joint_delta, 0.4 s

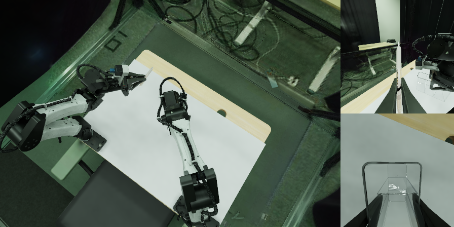R joints 50 110 87 -56 9 30, 283 -18 95, 24 4 -97, 31 -95 4, 60. L joints -5 65 19 48 38 -1, 317 179 233, 73 -68 3, -68 -73 -1, 9. Camera 63 -130 996, 24 17 -96, 57 -82 0

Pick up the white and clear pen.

R555371354562472396489 L505497485517503489493
